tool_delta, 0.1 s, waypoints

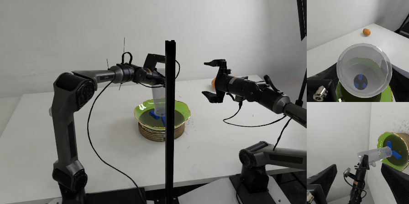R 187 444 938, -52 19 83, -5 97 -25, 100. L 23 505 1065, 47 48 74, 85 -2 -52, 85. Camera 747, -1 50 87, 100 2 0

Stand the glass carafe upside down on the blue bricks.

R500500500499501500499 L492500506500498500483
